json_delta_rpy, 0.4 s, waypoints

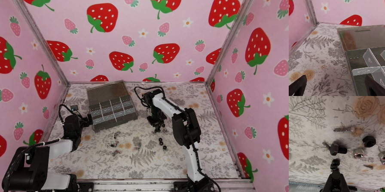R 311 -136 72, -26 -11 -96, 40 -92 0, 13. L 383 332 105, 90 20 -39, 21 -98 -2, 95. Camera -106 -53 892, 63 -1 -78, -1 -100 0

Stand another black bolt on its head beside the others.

{"right": {"position": {"x": 72.6, "y": 14.6, "z": 43.4}, "rotation": {"roll": 12.2, "pitch": -25.2, "yaw": -8.9}, "grip": 0.00}, "left": {"position": {"x": 0.1, "y": 0.0, "z": 0.2}}}
